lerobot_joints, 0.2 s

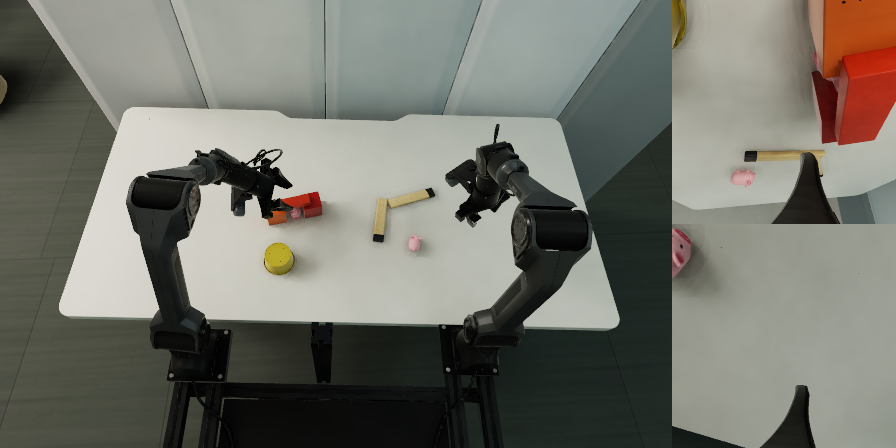R joints 0 99 -62 -16 60 -26, 296 -357 143, -6 -21 -98, 53 -83 15, 60. L joints -5 116 -65 -58 44 -56, 374 123 105, 10 -64 -76, 99 6 8, 59. Camera -189 25 1021, 47 -3 -88, -2 -100 2
{"right_j1.pos": -0.3, "right_j2.pos": 99.2, "right_j3.pos": -62.1, "right_j4.pos": -15.7, "right_j5.pos": 60.5, "right_j6.pos": -25.9, "right_grip.pos": 60, "left_j1.pos": -5.0, "left_j2.pos": 115.6, "left_j3.pos": -65.3, "left_j4.pos": -58.3, "left_j5.pos": 44.2, "left_j6.pos": -55.6, "left_grip.pos": 59}

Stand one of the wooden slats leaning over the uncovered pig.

{"right_j1.pos": -0.3, "right_j2.pos": 99.2, "right_j3.pos": -62.1, "right_j4.pos": -15.7, "right_j5.pos": 60.5, "right_j6.pos": -25.9, "right_grip.pos": 59, "left_j1.pos": -11.5, "left_j2.pos": 115.2, "left_j3.pos": -68.6, "left_j4.pos": -51.3, "left_j5.pos": 43.5, "left_j6.pos": -56.3, "left_grip.pos": 60}
